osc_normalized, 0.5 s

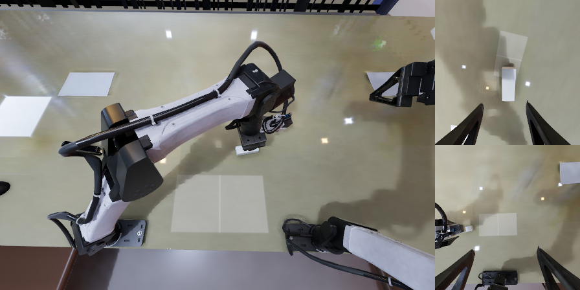R 270 -357 307, 48 0 -88, -2 -100 -1, 92. L 281 -103 84, 3 -15 -99, -98 -21 0, 61. Camera 53 -5 549, 41 1 -91, 2 -100 0

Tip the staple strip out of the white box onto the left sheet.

[0.000, 0.000, 0.000, 0.000, 0.000, 0.000, -1.00, 0.000, -0.032, -0.033, 0.003, 0.000, -0.004, -0.31]
